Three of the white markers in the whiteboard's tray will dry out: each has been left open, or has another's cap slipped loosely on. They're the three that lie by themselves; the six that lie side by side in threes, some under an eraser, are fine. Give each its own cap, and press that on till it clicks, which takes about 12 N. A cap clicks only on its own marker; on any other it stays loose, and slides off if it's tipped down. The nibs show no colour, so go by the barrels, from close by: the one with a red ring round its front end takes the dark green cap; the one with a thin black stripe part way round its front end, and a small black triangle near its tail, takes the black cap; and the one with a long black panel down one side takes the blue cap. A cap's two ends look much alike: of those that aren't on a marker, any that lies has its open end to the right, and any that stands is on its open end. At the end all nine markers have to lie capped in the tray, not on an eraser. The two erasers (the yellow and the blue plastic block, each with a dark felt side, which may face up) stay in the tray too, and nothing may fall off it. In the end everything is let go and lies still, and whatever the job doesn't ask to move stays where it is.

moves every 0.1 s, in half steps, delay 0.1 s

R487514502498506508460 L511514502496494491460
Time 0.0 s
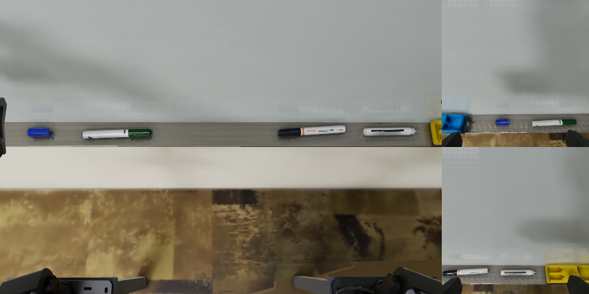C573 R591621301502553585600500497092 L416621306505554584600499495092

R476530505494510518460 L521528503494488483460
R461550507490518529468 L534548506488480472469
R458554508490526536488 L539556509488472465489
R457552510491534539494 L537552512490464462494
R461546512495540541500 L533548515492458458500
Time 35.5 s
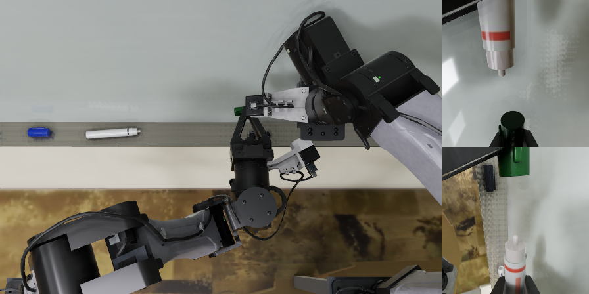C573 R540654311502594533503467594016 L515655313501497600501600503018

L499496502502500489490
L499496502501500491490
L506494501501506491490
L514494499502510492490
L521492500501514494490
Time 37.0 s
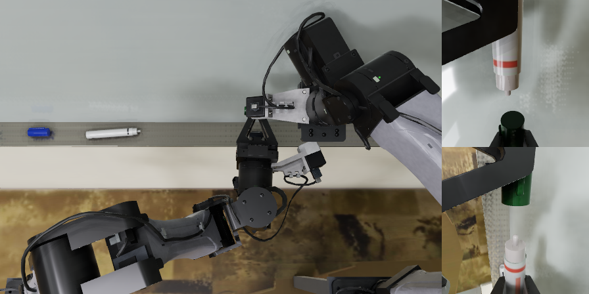C573 R541654310502595532503468595016 L520655313511496599505600503018

R495498504 L528492500502512497490
R495498504 L529494498502510497490
R495500501 L530496497501508498490
R497502501 L528498496501508498490
R497502501 L528498496500506500490
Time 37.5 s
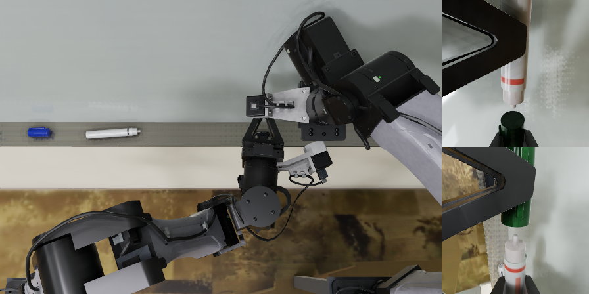C573 R541654311503594533503467594016 L523654313513495599507600504018

R496502500 L529498494500508500490
R494502499 L533498491500508500490
R492502498 L532498493501504503490
R492502498 L529496494500500504490
R492502498 L528496496500496507490
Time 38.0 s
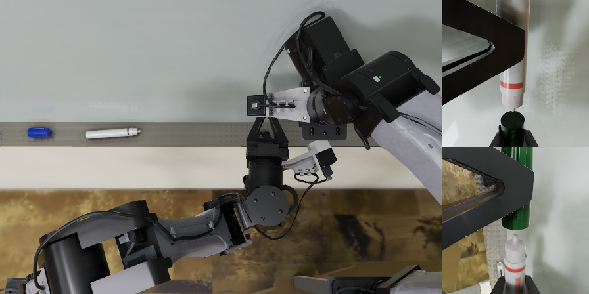C573 R542654311504594533503467594016 L525654313510496599506600504018

R492502498 L520498498500492507490
R490502501500498504490 L515498497501494505490
R486500501501498505490 L515498495501500503490
R490500501 L509498496
R492500502 L508498498
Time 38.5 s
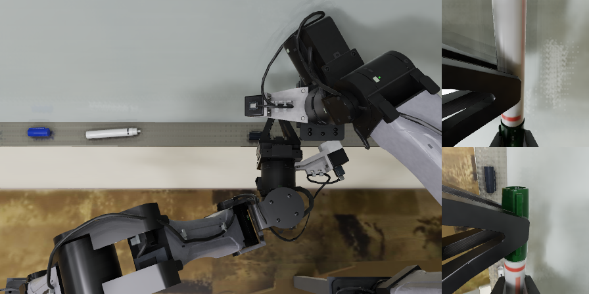C573 R540654311501595533502467594016 L528654312507496600503600504018

R494500503 L507498500
R494500503 L508498498
R494500503 L508498498
R495500501 L508498498
R495500501 L508498498
R495500501 L508498498
R495500501 L508498498
R495500501 L508500498
R496500502 L508500498
R496500502 L508498498
R496500502 L508498498
R465494505503494515490 L534496485502520501490
R435486508505488526490 L559492470503532502490
R432486509506488529490 L562492469503534502490
R404478514509482540490 L588488456506548501490
R374472517511474553490 L612486443508562502490
R370470517511474553490 L615484442508562502490
